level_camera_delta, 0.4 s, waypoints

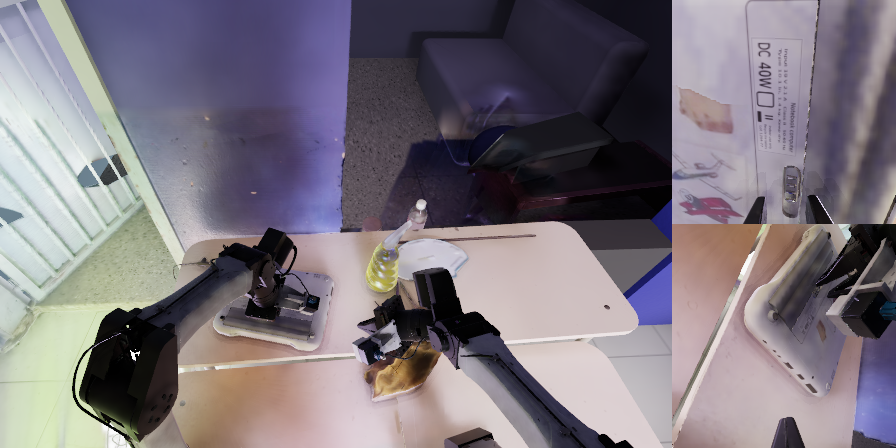R 72 677 344, -74 61 30, -32 -70 64, 0. L -134 741 418, 3 98 20, -17 20 -96, 24. Camera 800, 1 73 68, 100 -2 0

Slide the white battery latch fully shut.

R500500500500500500500 L504508500503501499485
